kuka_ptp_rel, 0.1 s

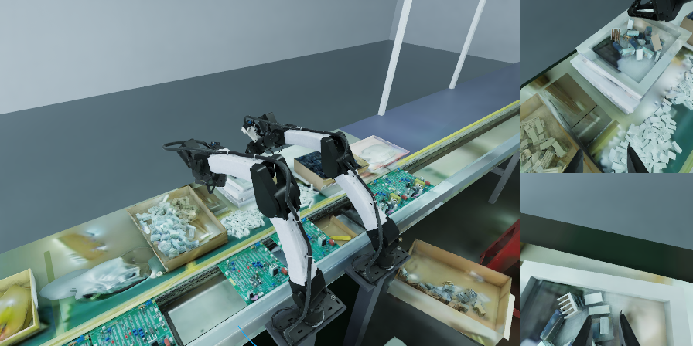R joints 5 141 130 -28 -4 -7, 664 -84 149, 77 16 -62, 23 -97 4, 21. L joints 12 115 102 -46 38 45, 503 162 193, 54 -51 -67, -69 -73 0, 36. Camera -310 550 824, 67 -48 -56, -58 -82 0

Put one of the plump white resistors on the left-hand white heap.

R: PTP_REL {A1 0.12, A2 0.69, A3 0.40, A4 -0.25, A5 0.05, A6 0.02}
R: GRIP(19.8)
L: GRIP(35.2)
